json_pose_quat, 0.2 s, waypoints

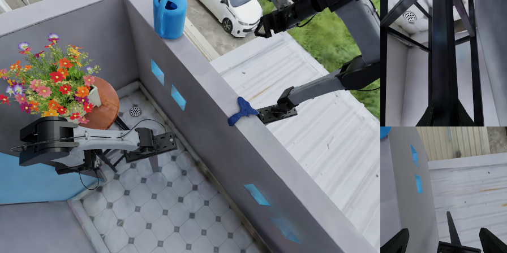R 233 -187 301, 45 8 -89, 19 -98 1, 89. L 140 573 -152, 73 4 -68, -2 100 4, 24. Camera -194 317 777, 28 -23 -93, -31 -94 14
{"right": {"position": [0.233, -0.187, 0.301], "rotation": [0.016, -0.967, -0.097, -0.234], "gripper": 0.089}, "left": {"position": [0.140, 0.573, -0.152], "rotation": [0.401, 0.002, 0.916, 0.023], "gripper": 0.024}}

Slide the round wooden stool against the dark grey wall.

{"right": {"position": [0.234, -0.188, 0.301], "rotation": [0.016, -0.967, -0.097, -0.235], "gripper": 0.090}, "left": {"position": [0.138, 0.563, -0.149], "rotation": [0.407, 0.003, 0.914, 0.012], "gripper": 0.000}}
